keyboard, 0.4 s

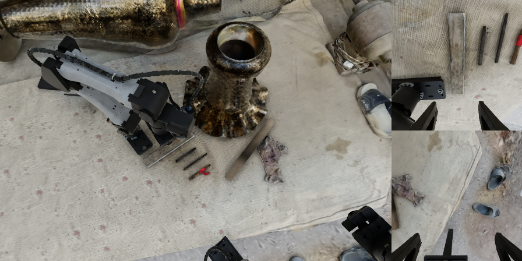R 386 535 -34, 35 90 27, 63 -1 -77, 92. L -104 697 250, -1 100 1, 58 1 -82, 52. Camera 841, 0 93 36, 100 0 0

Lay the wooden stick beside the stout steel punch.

-
